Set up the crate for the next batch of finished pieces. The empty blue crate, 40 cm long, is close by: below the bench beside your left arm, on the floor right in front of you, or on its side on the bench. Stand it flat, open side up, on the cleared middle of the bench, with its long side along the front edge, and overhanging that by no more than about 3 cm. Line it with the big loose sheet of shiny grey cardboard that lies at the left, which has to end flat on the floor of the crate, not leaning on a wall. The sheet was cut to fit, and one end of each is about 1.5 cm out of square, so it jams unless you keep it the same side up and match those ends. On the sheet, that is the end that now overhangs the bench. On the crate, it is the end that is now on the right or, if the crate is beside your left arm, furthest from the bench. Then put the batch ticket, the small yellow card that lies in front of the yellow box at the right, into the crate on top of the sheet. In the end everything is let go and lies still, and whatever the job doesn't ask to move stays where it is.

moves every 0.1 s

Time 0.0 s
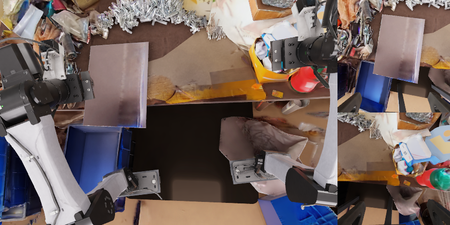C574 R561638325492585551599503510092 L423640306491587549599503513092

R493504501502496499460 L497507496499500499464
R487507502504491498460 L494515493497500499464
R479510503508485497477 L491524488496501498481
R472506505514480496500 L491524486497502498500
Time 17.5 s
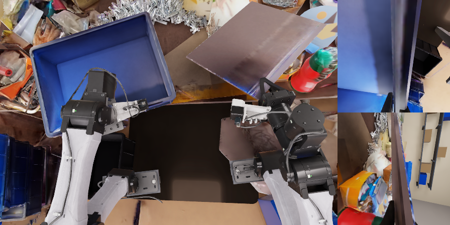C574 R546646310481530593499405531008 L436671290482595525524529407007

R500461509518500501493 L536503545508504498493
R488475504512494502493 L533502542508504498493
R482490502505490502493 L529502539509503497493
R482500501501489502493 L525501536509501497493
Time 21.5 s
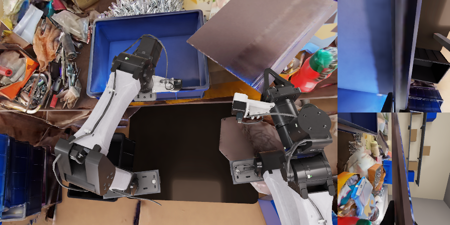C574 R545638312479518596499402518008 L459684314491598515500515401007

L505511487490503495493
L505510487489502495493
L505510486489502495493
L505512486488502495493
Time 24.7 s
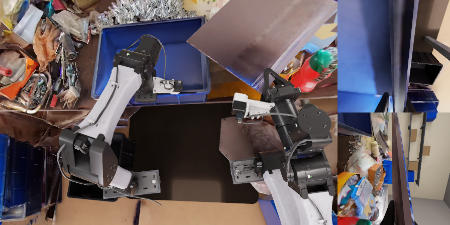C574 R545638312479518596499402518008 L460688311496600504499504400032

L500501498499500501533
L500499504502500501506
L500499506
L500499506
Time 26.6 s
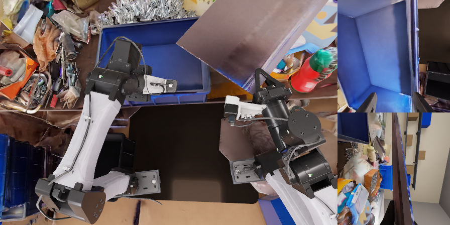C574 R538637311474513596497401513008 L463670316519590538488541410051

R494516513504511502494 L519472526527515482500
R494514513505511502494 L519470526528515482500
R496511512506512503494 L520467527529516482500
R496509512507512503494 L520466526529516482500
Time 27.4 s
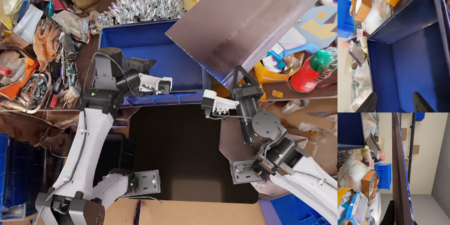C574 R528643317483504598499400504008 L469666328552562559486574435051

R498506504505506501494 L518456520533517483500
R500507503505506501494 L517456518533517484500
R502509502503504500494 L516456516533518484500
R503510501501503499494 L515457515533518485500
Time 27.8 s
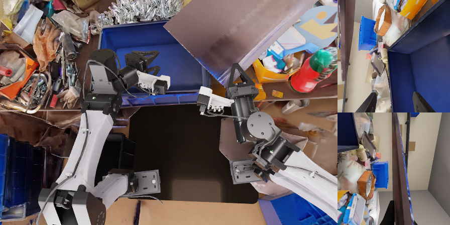C574 R527641318486498599502400498008 L473660334567539563490589455051

R503511500 L514461515531518486500
R503512500499502498494 L514466513530518486500
R502514500498501497494 L514467511528517487500
R501516500498501496494 L512469508526516489500
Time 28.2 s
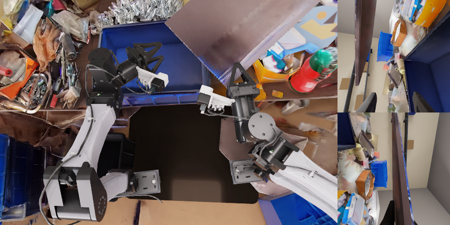C574 R527641318488497599503400497008 L477656340579518559495597476051

R501515500497501496494 L511470505524514491500
R501510499498501497494 L509474503521512492500
R500503499 L507480502518510494500
R500502500 L507484501516509494500
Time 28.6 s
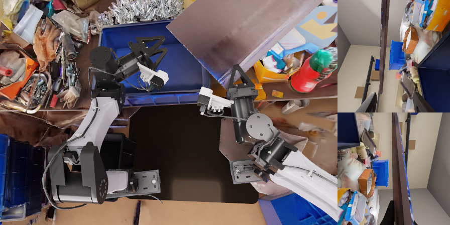C574 R527644318489498599500400498008 L480653343585505552500600492051

R500503500 L506487501514508495500
R500502500 L503488499511506496500
R500502500 L502488497508504497500
L500487496506502498500
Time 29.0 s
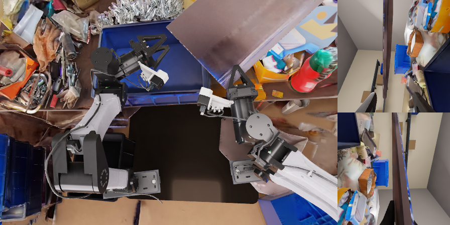C574 R527644318489498599500400498008 L482652344587499549502600498051

L500490497505502499500
L500492498504501499500
L499492498504501499500
L499492498503501499500
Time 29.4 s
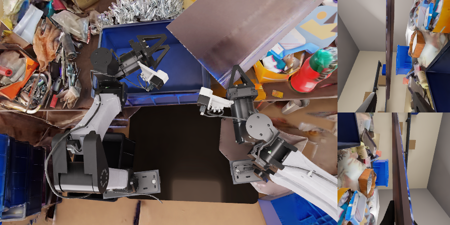C574 R527644318489498599500400498008 L482650344588498548502600500051

L499495499
L499497500
L499498500
hold
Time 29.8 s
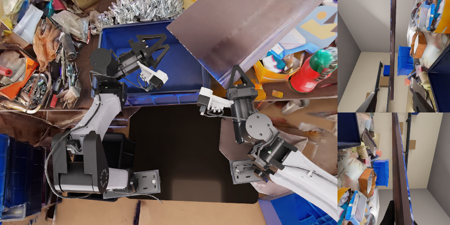C574 R527644318489499599500400499008 L482649344588497547503600502051

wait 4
L505499504
L511499507
L518498511
L522497514
L519499514
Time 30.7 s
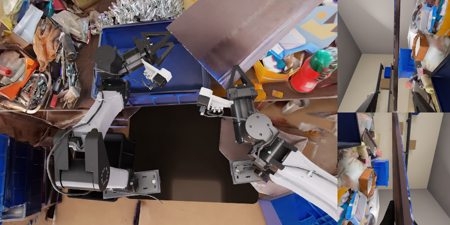C574 R527644318489499599499400499008 L486648345589496545503600503051

L515501515499497500500
L512502515499497500500
L512502515499497500500
L511502514499497500500
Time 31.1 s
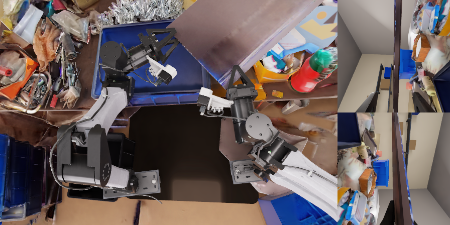C574 R527644318489499599499400499008 L490648347589496545504600503051

L511501513499497500489
L511501512499497500489
L511501512499497500493
L510501512499497500500
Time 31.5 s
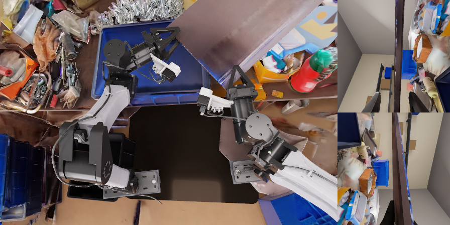C574 R527644318489499599499400499008 L492647348589495545504600503040

L507502511499497500460
L505502510498497501460
L504502508498497501483
L503500508499497500493
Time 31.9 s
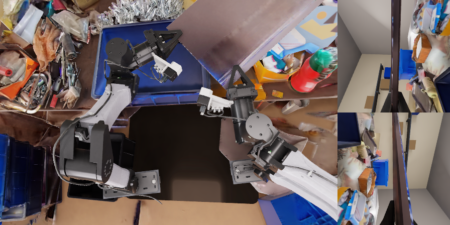C574 R527644318489499599499400499008 L493648349589496545503600503007

L503499508499497500493
L503499508499497500493
L503499507499497500493
L501499506499497499493
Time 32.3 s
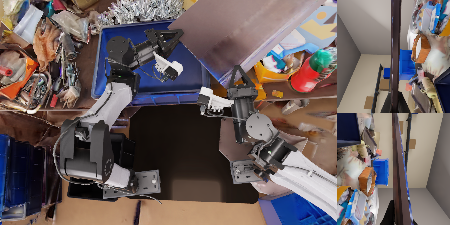C574 R528644318490499600499400499007 L494648349589497544503600502007

L500499506500497499493
L499499505
L498499505
R498500500 L497498504
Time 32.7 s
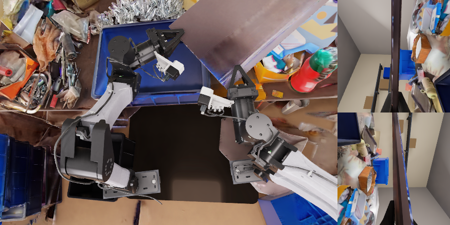C574 R528644318491499600498400499007 L494649350589497545503600502007

R497500500 L497498504
R497500500 L497498503
R497500500 L498498503
R497500500 L498498503
R497500500 L498498502
R497500500 L499498502
R497500500 L499498502
R497500500 L499498502
R498500500 L499498501
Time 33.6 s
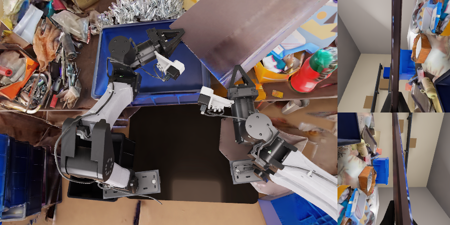C574 R528644318491499600499400499007 L495649350589496545503600502007

R498499500 L499498501
R498499500 L499498501
R498499499 L499498501
R498500499 L499498501
R498499499 L499498501
R498499499
R498500499500499501540
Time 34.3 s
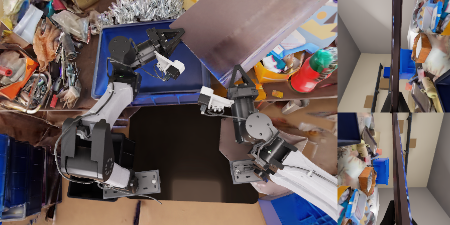C574 R528644318489499599500400499013 L494649351588496546503600502007

R498500499500499501540
R502500500500501499531 L500499498
R510501501500505498505 L505500489502507502493
R512501502500507497500 L507501486502509503493
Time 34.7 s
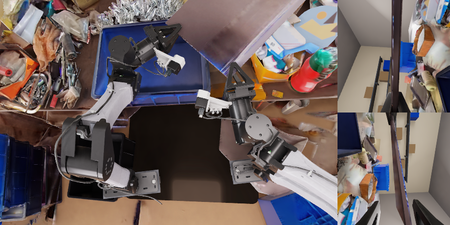C574 R525644318483498599502400499050 L492648354584495553505600500007

R511502502500506497500 L507501486502509503493
R509503502499506497500 L506501487502508502493
R508502501500505497500 L506500488502508502493
R510502501499500498500 L505500489502507502493
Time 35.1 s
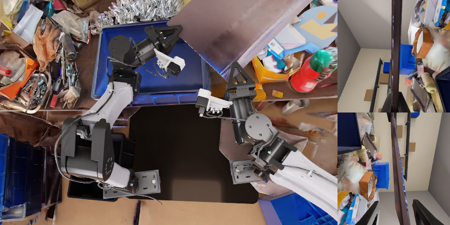C574 R526644318486499599501400499050 L493648353586496550504600501007

R512501500499494498500 L504500491501505501493
R512503499499488498500 L502500495
R505506496497481498500 L500499497
R497513498495476497500
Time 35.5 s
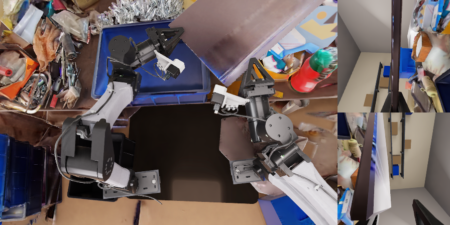C574 R537639318486493599502400493050 L494649351588496547503600502007

R491517500493473497500
R488518503492472498500
R486515503493470500500
R488511504494469501500
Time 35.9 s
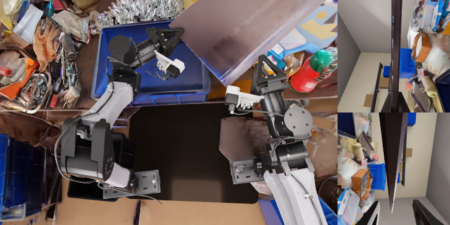C574 R543642321474497597499400496050 L494649351588496546503600502007

R489509507494468502500
R493504514495466503500
R495495518498465503500
R491486512502470503500
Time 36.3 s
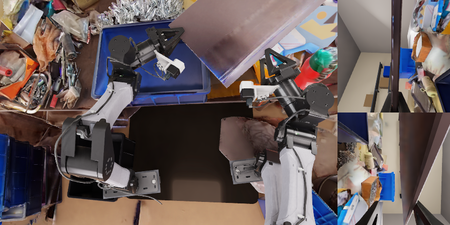C574 R549648329457506590502400507050 L494649351588496547503600502007

R490480509505473502500
R492482507505478501500
R498484510504482501500
R502490510502486501500
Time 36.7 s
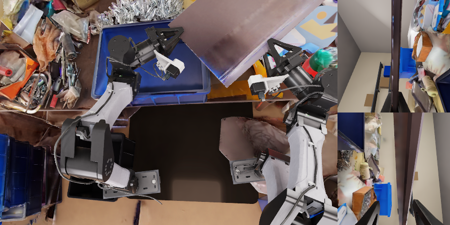C574 R550645334443502582501400503050 L494648351588496547503600502007

R500493507501488502500
R500492505501489502500
R500492505500491502500
R501495506499492502500
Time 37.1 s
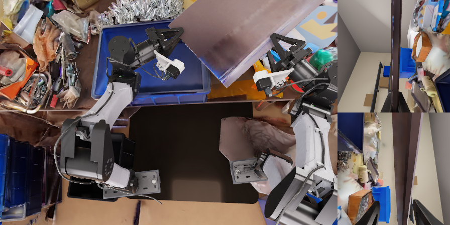C574 R551644337438500578501400501050 L494648351588496547503600501007

R501497505498493502500
R501499506497493502500
R502499506497493503500
R501500504497494503500
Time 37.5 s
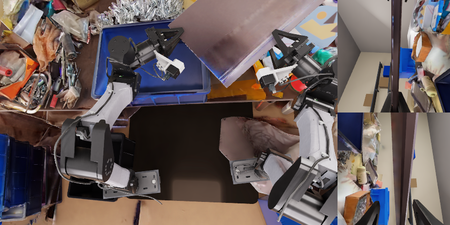C574 R552644339435500576500400500050 L494648351588496547503600501007

R499501502497495503500
R498500500496496503500
R498500500496496503500
R498501500496496503500
